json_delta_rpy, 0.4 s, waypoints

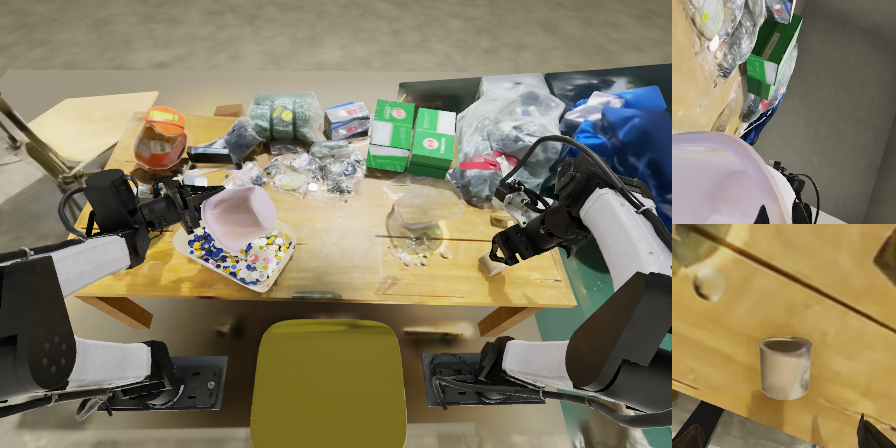R 236 -379 108, 19 8 -98, 39 -92 0, 80. L 338 220 168, 57 -81 -17, 38 7 92, 10. Camera -83 -3 714, 53 -2 -85, -2 -100 2

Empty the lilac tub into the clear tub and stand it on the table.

{"right": {"position": {"x": 0.1, "y": -0.1, "z": 0.1}, "grip": 0.86}, "left": {"position": {"x": -8.5, "y": 2.7, "z": -1.4}, "rotation": {"roll": -7.2, "pitch": 3.8, "yaw": -2.6}, "grip": 0.00}}
